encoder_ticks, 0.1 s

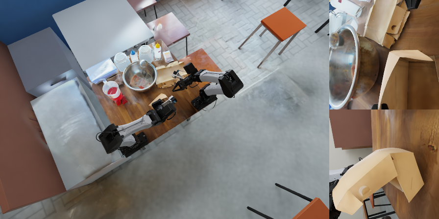R joints 8 62 15 -13 -68 31, 152 -128 105, 5 95 -32, 0 -32 -95, 0. L joints -90 74 45 -26 -46 16, 122 9 159, 72 -40 -57, -67 -17 -73, 5. Camera -205 188 1128, 25 -17 -95, -55 -84 0
2144,2751,2221,1896,1275,2395,0,1025,2885,2556,1753,1526,2234,5

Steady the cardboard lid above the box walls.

2144,2751,2221,1896,1275,2395,0,1017,2888,2535,1765,1503,2234,0
